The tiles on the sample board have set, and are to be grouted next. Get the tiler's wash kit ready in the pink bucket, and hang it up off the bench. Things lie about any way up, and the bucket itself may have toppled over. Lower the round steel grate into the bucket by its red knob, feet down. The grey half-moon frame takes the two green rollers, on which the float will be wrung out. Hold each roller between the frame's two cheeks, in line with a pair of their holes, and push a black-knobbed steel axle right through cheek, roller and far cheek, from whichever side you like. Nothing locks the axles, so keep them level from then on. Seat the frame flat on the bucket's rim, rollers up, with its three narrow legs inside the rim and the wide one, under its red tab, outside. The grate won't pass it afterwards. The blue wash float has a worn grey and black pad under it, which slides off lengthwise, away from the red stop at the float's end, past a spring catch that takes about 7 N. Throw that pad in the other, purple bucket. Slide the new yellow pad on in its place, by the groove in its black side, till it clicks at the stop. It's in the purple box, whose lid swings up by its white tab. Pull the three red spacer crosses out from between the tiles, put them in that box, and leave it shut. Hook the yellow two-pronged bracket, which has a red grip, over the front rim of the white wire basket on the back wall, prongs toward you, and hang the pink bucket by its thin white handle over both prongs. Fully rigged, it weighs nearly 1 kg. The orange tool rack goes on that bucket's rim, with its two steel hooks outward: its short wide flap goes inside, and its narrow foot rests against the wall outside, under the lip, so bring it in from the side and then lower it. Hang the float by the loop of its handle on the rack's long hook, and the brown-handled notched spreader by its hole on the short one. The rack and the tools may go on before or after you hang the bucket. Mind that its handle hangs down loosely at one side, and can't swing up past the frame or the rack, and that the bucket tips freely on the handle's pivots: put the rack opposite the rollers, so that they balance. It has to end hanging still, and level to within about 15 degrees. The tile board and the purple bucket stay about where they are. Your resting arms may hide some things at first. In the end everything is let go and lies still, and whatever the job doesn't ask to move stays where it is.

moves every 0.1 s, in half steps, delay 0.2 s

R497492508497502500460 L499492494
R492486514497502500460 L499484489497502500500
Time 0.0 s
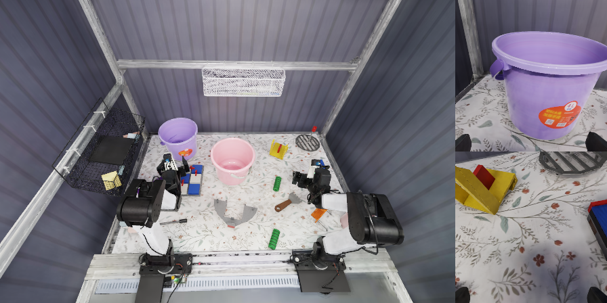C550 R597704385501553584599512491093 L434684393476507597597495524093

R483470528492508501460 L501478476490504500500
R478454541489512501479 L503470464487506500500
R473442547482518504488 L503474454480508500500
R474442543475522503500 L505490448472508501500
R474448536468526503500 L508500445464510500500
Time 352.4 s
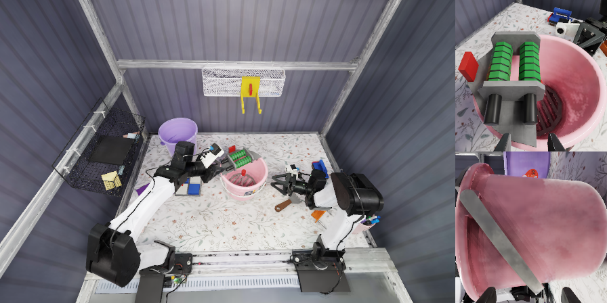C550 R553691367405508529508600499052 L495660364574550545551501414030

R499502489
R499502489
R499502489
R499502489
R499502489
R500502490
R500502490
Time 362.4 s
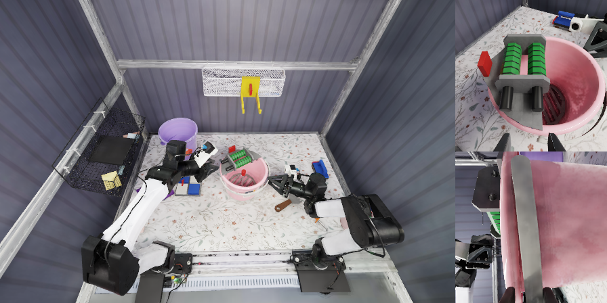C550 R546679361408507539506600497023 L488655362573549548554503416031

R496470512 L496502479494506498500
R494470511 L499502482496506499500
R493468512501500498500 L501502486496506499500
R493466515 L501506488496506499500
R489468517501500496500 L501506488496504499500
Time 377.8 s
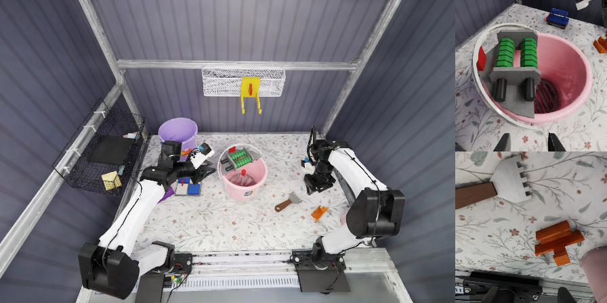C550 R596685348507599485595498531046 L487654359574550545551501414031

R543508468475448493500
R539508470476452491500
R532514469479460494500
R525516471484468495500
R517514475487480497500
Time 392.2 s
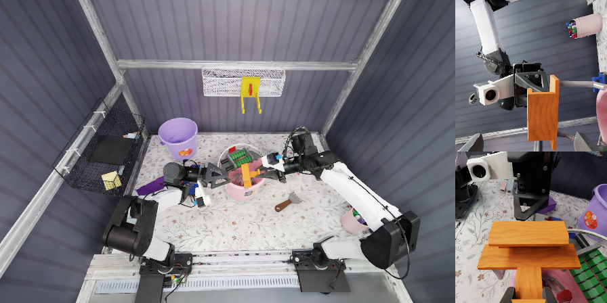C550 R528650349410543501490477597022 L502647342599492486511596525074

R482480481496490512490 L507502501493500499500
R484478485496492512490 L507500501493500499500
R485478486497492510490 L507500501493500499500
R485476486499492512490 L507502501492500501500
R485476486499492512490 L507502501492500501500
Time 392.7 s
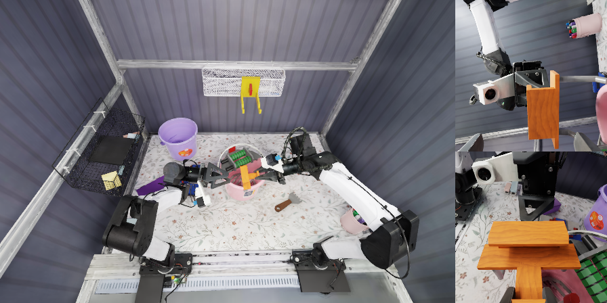C550 R527650347410543498488480597022 L502647342599493486511596525074

R485476486499492512490 L507502501492500501500
R485476486500492513490 L506500499493500499500
R485476486500492513490 L506498499493500499500
R485476486501490511490 L506498499493500499500
R487472487501490511490 L506500499493500499500
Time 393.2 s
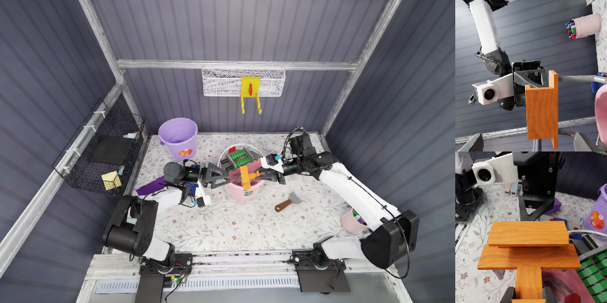C550 R527651347410543498489481598022 L503647342599493486511596525074

R487472487501490511490 L507500501492500501500
R487472487501492511490 L507502501490500500500
R487470487503492512490 L507502501490500500500
R487470487503492512490 L506500499493500499500
R487470487503492512490 L507502501492500501500
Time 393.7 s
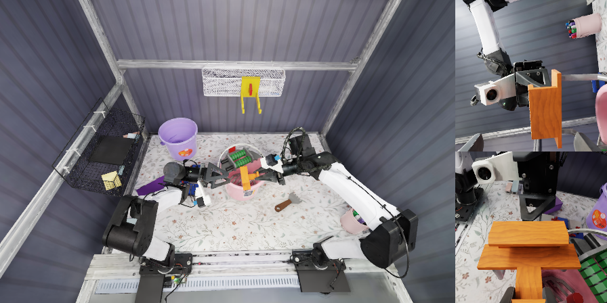C550 R527651347410543497489482598022 L503647342599493486511596525074

R487470487503492512490 L506502502490500500500
R487470487503492512490 L506502502490500500500
R487468487503492512490 L507502501492500501500
R489472489504492511490 L506502502490500500500
R492476491504494508490 L506504502490500500500
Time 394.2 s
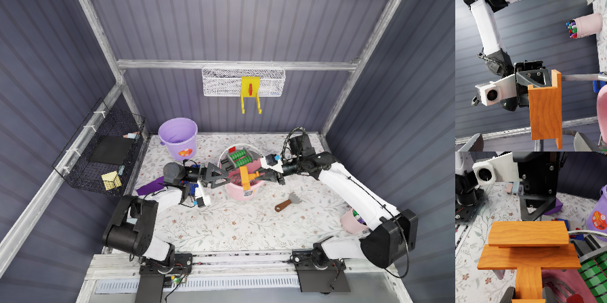C550 R527651347409542496488482598022 L502647342599492486511596526074

R495480493503496505490 L507502501492500501500
R495480496503496505490 L506504502490500500500
R495480496503498505490 L506504502490500500500
R495482496503498505490 L507502501492500501500
R495482496503498505490 L506504502490500500500
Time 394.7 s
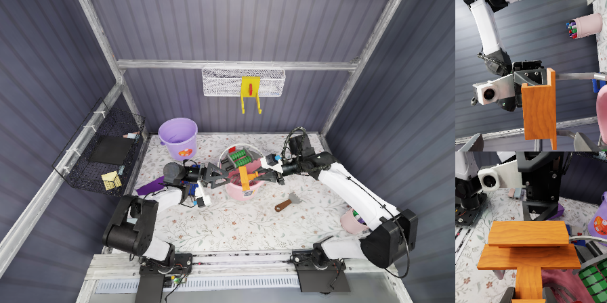C550 R526650346408540495487482597022 L502647342599492485511596526074

R495482496503498505490 L506504502490500500500
R497482495503498505490 L506502502492500501500
R497484495503498505490 L506504502489500501500
R497484495503496505490 L506504502489500501500
R497484495 L506502502492500501500
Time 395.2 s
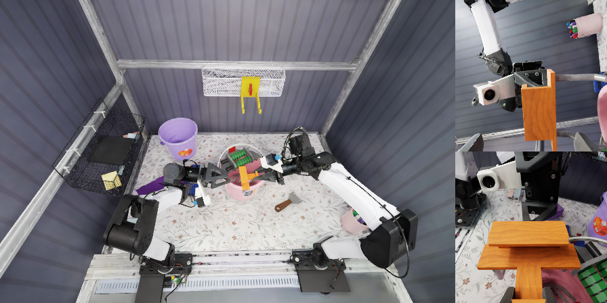C550 R526650347408539495487481597022 L502647342599492485511596525074

R497484495 L507502501492500501500
R497484495 L507502501492500501500
R497486495 L507500501492500501500
R498486496 L506500499493500499500
R498486496 L506498499493500499500
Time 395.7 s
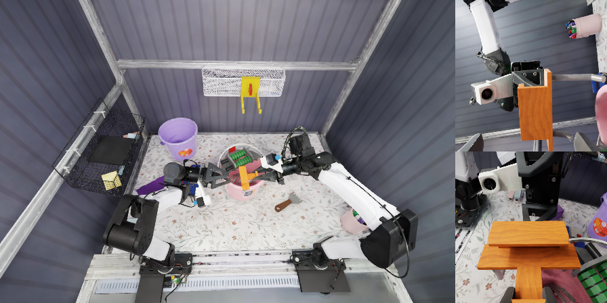C550 R526649346408539495487481597022 L503647342599493486511596524074

R498486496 L506498499493500499500
R498486496 L506500499493500499500
R498486496 L506500499492500501500
R498486496 L506500499492500501500
R497488498 L507500501492500501500
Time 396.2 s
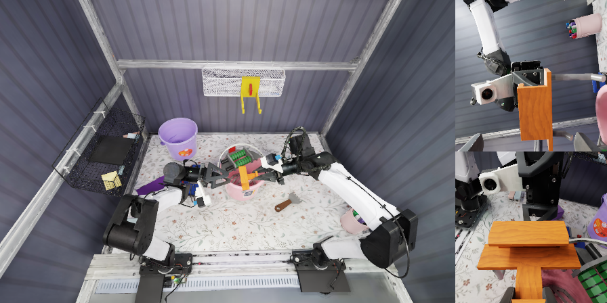C550 R526649346408539494486481597022 L503647342599492486511596525074

R498488499 L506498499493500499500
R498488499 L506498499493500499500
R498490499 L506498499493500499500
R498490499 L506498499493500499500
R498490499 L506500499493500499500
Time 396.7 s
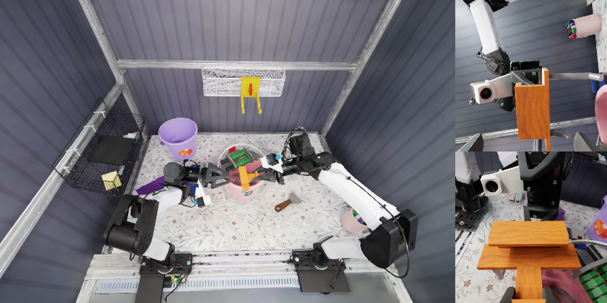C550 R525649346408538494486482597022 L503647342599493486511596525074

R498490499 L506500499493500499500
R498490499 L506500499492500501500
R498490499 L507502501490500500500
R498490499 L507502501490500500500
R500492500 L506500499492500501500
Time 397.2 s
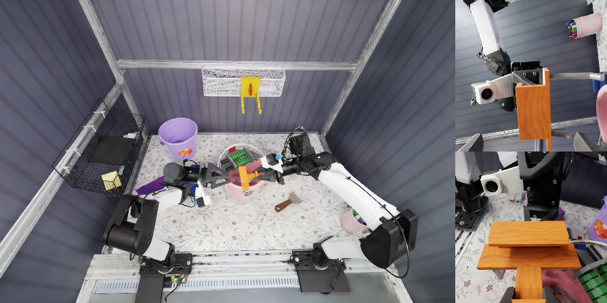C550 R525649346408538494486481597022 L503647342599492485511596525074

R500494500 L507502501490500500500
R500496500 L507502501490500500500
L506500499492500501500
L506502502492500501500
L506502502492500501500
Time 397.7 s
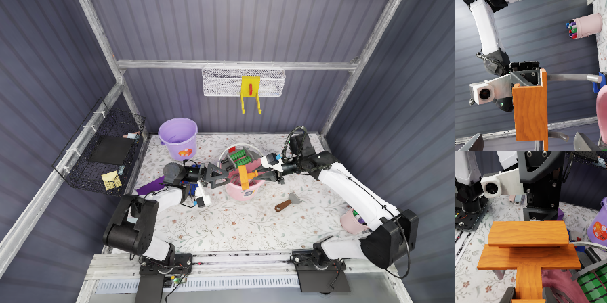C550 R525648346408538494486481597022 L503647342599492485511596525074

L508496499493500499500
L511492496
L522490494496500499500
L532488495
L544488496
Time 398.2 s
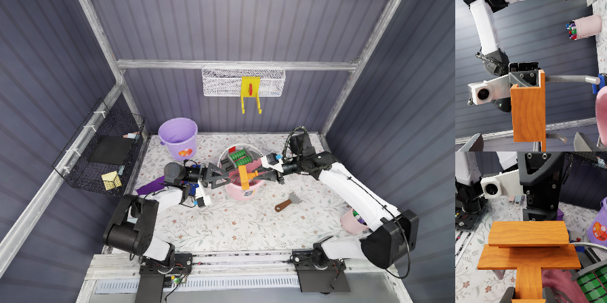C550 R525648346407537494486480597022 L503647342599493485511596524074

L549492503494492501500
L537498508492490501500
L533500510490490503500
L531504512490490503500
L529502508493492502500
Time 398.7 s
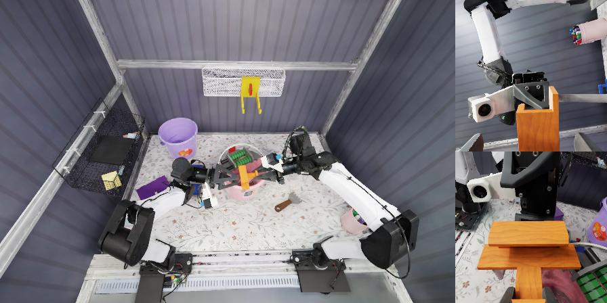C550 R525648346407537494486480597022 L510645339598493483512596526074

L528500507494492501500
L523500506494494501500
L523498506494494501500
L525498507494494501500
L525502507493494502500
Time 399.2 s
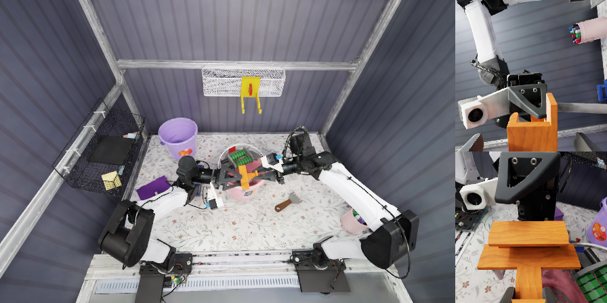C550 R525648346407537494486480597022 L514646339598493484511596525074

L519504508493494502500
L517506508493494502500
L514506508493494502500
L512504507493496502500
L512504507493496502500
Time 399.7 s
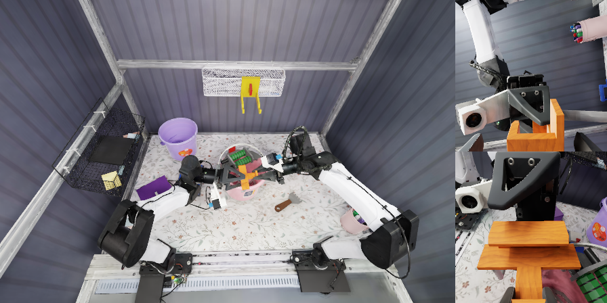C550 R525648346407537494486480597022 L517645339599493484511596525074

L509504507493496502500
L509506507493496502500
L509506507493496502500
L508506506493496502500
L508506506493496502500
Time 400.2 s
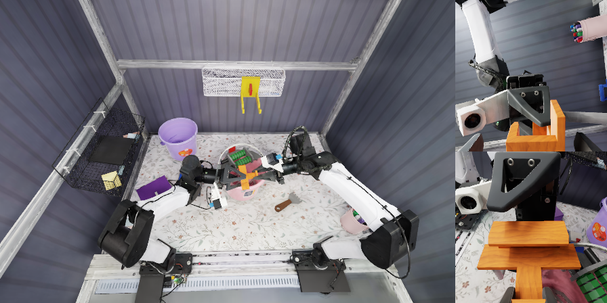C550 R525648346407537494486480597022 L517645339599493485511596525074

L508506506493498502500
L508506506493498502500
L508504506493498502500
L509504505493498502500
L509504505493498502500
L509506505493498502500
L508506503493498502500
L508506503493498502500
L508506503493498502500
L509506505493498502500
L508506503493498502500
L506506505494496501500
L506504505494496501500
L506504505494496501500
L505504504494498501500
L505504504
L505504504
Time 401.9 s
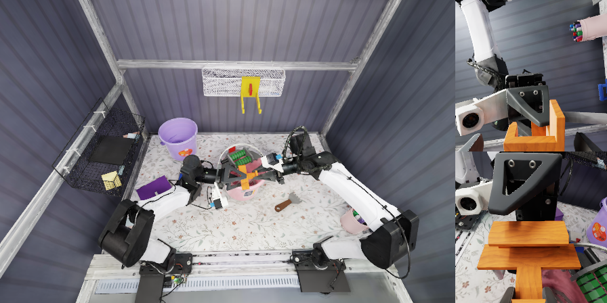C550 R525648346407537494486480597022 L518645340599493485510596525074

L505504504
L505504504
L505504504
L503502502494498501460
L504502501494498501460
L504502501494498501460
L503502502497498500463
L504500501497498500463
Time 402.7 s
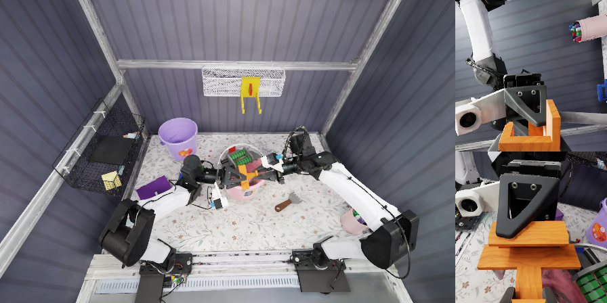C550 R525647346407537494486480597022 L518646340599493485510597524037

L504500501497498500464
L504502501
L503500502
L504500501
L504500501
L504502501
L504502501
L504502501
L504500501
L504502501
L504500501
L504500501
L503502502
L504502501
R500502500498502499520 L504500501
R500502500498502499520 L504502501
R500502500500502497518 L504502501
L503502502
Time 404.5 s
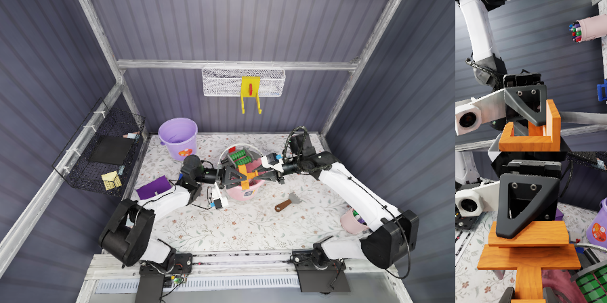C550 R525647346407537494486480597032 L518646340599493485510597524037

hold
hold
hold
hold
hold
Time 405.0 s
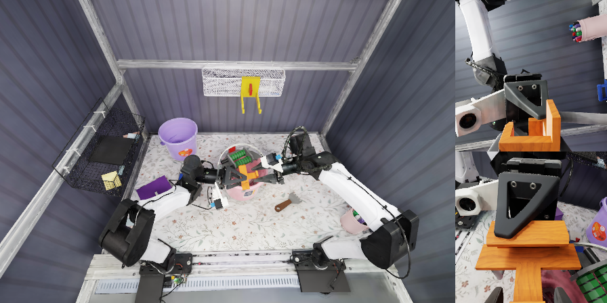C550 R525648346408538494486479597041 L518646340599493485510597524037

hold
hold
hold
R507494501
R513490505502500501500
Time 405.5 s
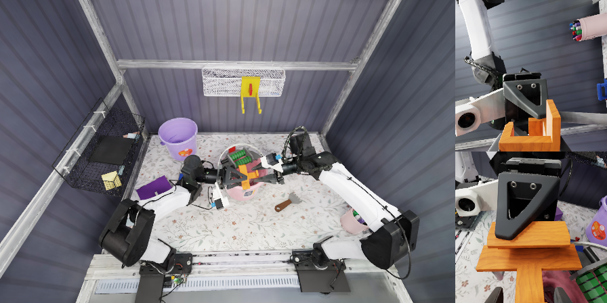C550 R525648346408538495486480597041 L518646340599493486510597524037

R528486507
R539486505
R552486502 L502496497494498501490
R555484498 L503492492493496502490
R557488492496498502500 L510488490483488505490
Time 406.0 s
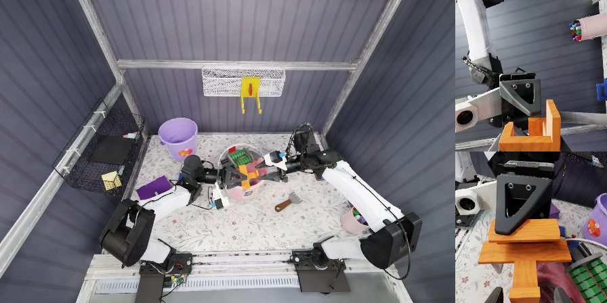C550 R530644347408539498488478597041 L519646340599493487510597523037

R557492492492502501500 L514482485479480507490
R556506490486512499500 L516480482473474509490
R555510492484522498500 L517488488465468513490
R553512494482530496500 L518498496459464516490
R554518496481538492500 L517504501455462518490
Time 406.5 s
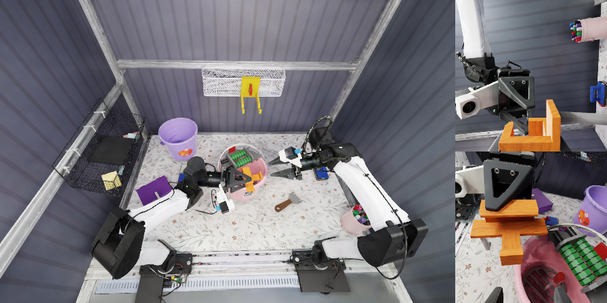C550 R541641348409541503494479598041 L522643336600496494505599513037

R555528505477544490500 L515502504455460518490
R557536512473548489500 L513496505458460518490
R559538516473550489500 L509494507459460516490
R559536518473550489500 L509494507460460515490
R560536517474550487500 L507498508460460515490
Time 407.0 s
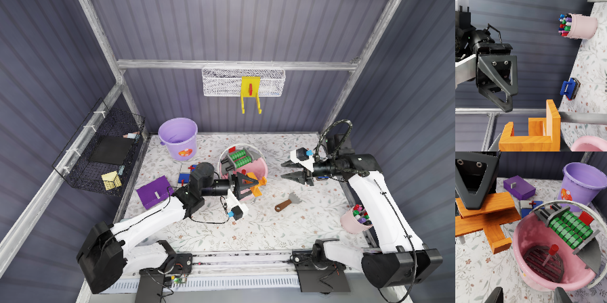C550 R551641346414545522517485597041 L527645333599509513492599485037

R562536515474550487500 L507498508460460515490
R563538514473550489500 L503494510460458515490
R564540512473552489500 L503492510462458513490
R564542512473552489500 L503498512460460512490
R564540509473552489500 L505508514459460514490
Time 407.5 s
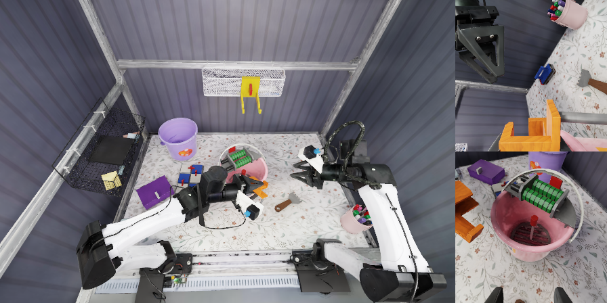C550 R563643348429555543548493587041 L531645332591528531487589457037

R565538511473552489500 L505512514458460515490
R565538511473552489500 L505508509459460514490
R565534511476552489500 L503504510460462512490
R565530511479550488500 L501506508460462512490
R561524510482544491500 L500508510460462512490
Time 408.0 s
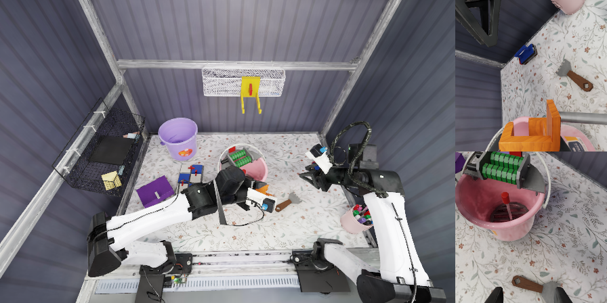C550 R572646349446564554570498572041 L534648332579546540489575435037

R557522509485540490500 L501512508459462514490
R544518509488532493500 L501514508459464514490
R532516507491524495500 L501516508459464514490
R523510506495516496500 L498518509459464514490
R516508505497510498500 L497520510459464514490
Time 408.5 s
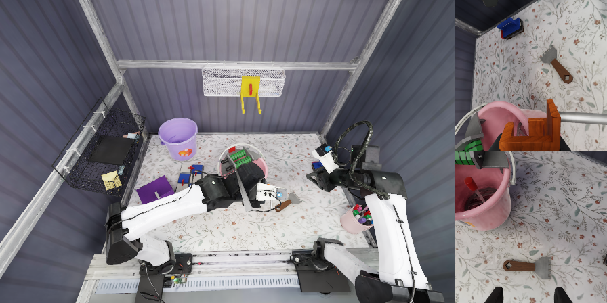C550 R580650349463572558584500554041 L536651334564564542499556417037

R513506505497506498500 L497522510459464514490
R512506507 L496524512460464515490
R509506507 L493526515459464514490
R510506510 L493528515458466515490
R508506509 L491532521458466515490
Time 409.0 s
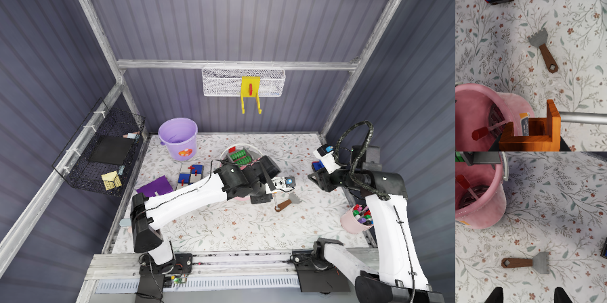C550 R582650349466574558586500551041 L538655336548580537513535407037

R508506509 L491534521456468514490
R508506509 L488538521459470514490
R508506509 L488536519461474510490
R508506509 L489526511468480508490
R508506509 L490520510475486506490
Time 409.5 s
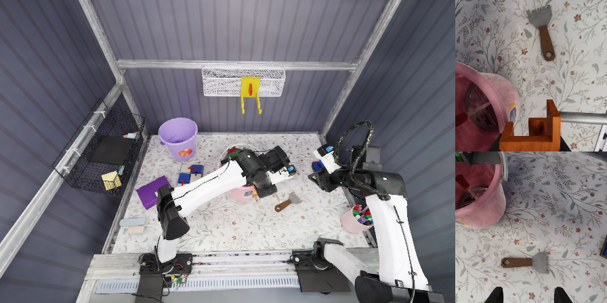C550 R582650349466574558586500550041 L539662342531592525533515407037

R508506509 L491514508479490504490
R505504507 L493512509483492502490
R503502505 L494514511484492500490
R502500504 L497512510486494502490
R502500504 L499510512487494500490
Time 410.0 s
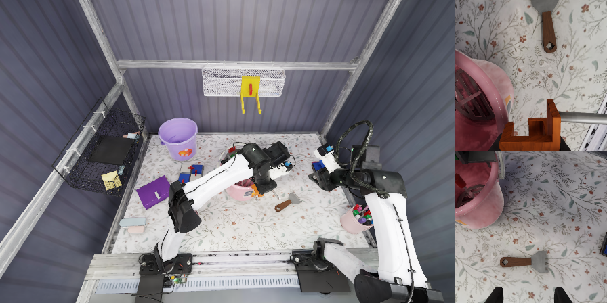C550 R583651349467575558587501549041 L538665344526595518540507408037

R502500504 L499510512487494500490
R502500504 L495510509490496500490
R502500504 L495506506491498498490
R502500504 L498502503494500498490
L499500502494500498490
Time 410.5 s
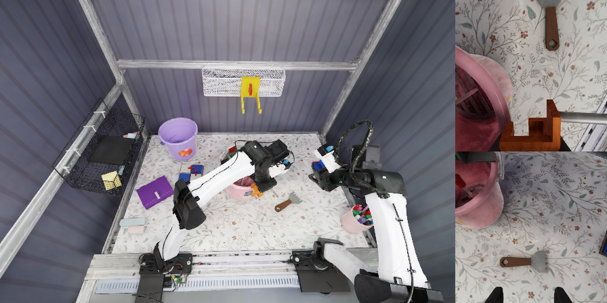C550 R583651349467575558587501549041 L538668346523596515543504410037

L499500502494500498490
L500500503495500496490
L500500503495500496490
hold
hold
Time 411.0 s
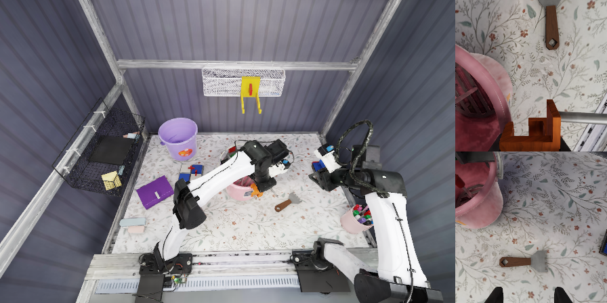C550 R583651350467575558587501549041 L537668346523596514543503410037

hold
hold
hold
hold
hold
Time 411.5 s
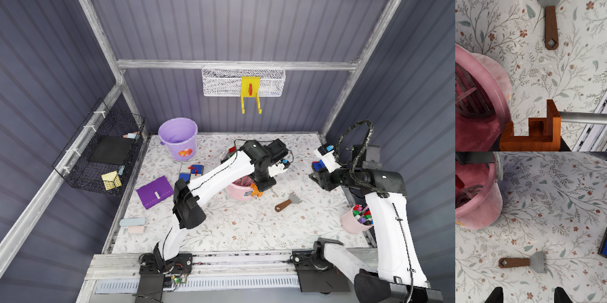C550 R583651350467574558587500549041 L537668347524596513544502410037

hold
hold
hold
hold
L500504503
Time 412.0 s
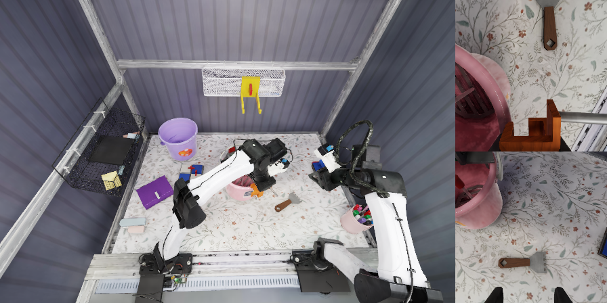C550 R583651350467574558587500549041 L537668346524596512544500410037

L499508504503504500490
L495516509504504501490
L490520513504506501490
L487510520507506498490
L486498525509504495490
L486486527509504495490
L482486536511500496490
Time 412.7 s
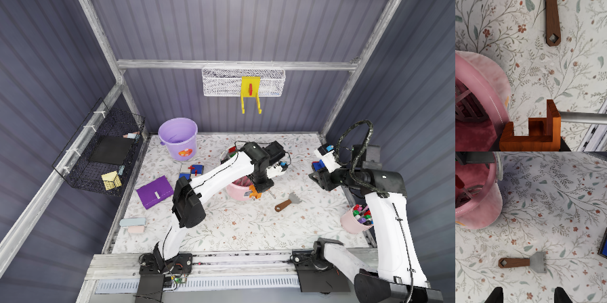C550 R583651350467574558587500549041 L536673347523597509541499409037

L480486538510498497490
L480486538511498499490
L480488532512496501490
L482488526512496501490
L482488526512496501490
